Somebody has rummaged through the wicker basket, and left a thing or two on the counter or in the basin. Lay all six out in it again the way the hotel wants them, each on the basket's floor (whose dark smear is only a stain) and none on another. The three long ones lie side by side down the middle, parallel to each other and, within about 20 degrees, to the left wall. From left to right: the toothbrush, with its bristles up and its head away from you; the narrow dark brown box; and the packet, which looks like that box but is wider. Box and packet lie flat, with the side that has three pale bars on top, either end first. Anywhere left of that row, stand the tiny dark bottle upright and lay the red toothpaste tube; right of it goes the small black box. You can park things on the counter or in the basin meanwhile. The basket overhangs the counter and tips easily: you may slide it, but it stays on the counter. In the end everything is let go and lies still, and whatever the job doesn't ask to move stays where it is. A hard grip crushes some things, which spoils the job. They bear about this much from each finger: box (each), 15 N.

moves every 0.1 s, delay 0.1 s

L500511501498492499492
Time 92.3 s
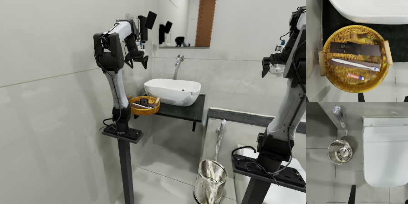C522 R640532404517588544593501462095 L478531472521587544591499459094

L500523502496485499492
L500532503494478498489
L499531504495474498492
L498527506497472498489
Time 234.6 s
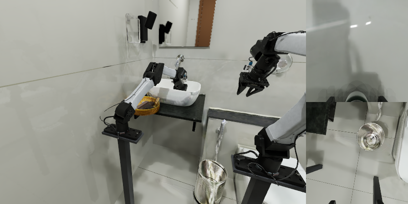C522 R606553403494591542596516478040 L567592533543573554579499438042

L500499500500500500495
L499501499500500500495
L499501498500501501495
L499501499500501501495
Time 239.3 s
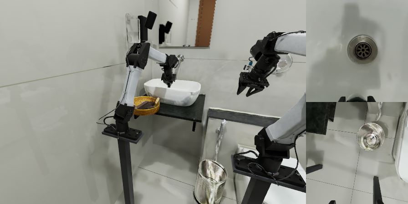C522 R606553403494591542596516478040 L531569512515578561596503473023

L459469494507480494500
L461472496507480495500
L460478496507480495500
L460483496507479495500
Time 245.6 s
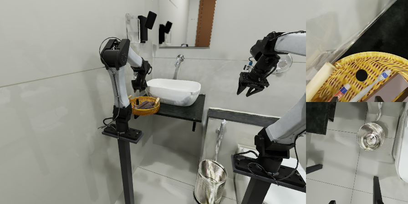C522 R606553403494591542596516478040 L471576491477581553594505533037

L516474478490530497500
L516471478491531496500
L516470477491531496500
L517470476491531496500
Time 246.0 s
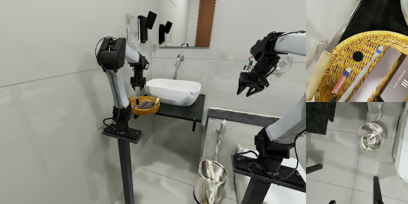C522 R606553403494591542596516478040 L473571485490587548599507509037

L518471474491531496500
L517472473491531496500
L516472472491531496500
L516471471491531495500
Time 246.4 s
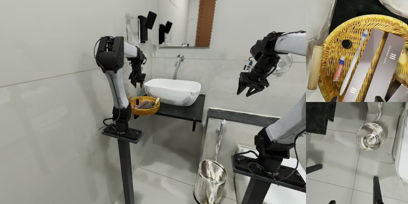C522 R606553403494591542596516478040 L475564480502591541598506483037

L514477477494524495500
L512484482496516496500
L510491487497510496500
L509491491499507496500
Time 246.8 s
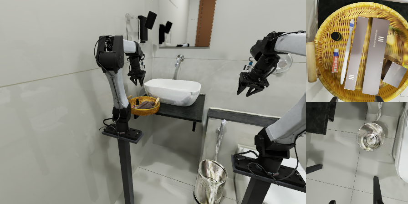C522 R606553403494591542596516478040 L477560476509594533594503466037

L509490495501506496500
L508489497502505496500
L507490498502504496500
L505491498502503497500
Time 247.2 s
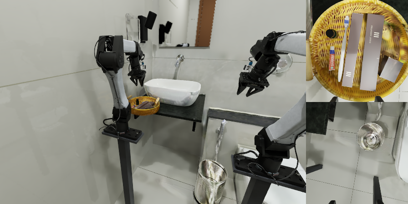C522 R606553403494591542596516478040 L478560474512594531593501462037

L503494498
L501497499
hold
hold
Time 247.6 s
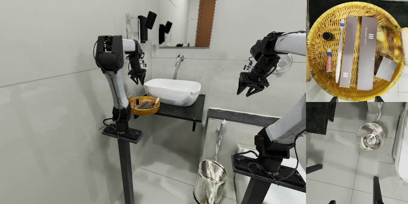C522 R606553403494591542596516478040 L479558474515593532592500460037

hold
hold
hold
hold
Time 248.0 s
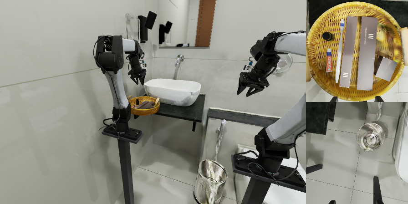C522 R606553403494591542596516478040 L479558474515593532592499460037

hold
hold
hold
hold
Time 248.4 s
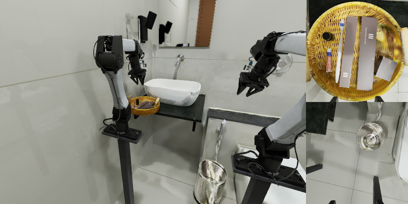C522 R606553403494591542596516478040 L479558474515593532592499460037

hold
hold
hold
hold
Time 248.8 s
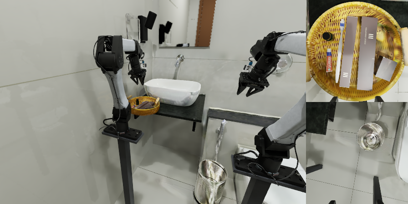C522 R606553403494591542596516478040 L479558474515593532592499460037

done
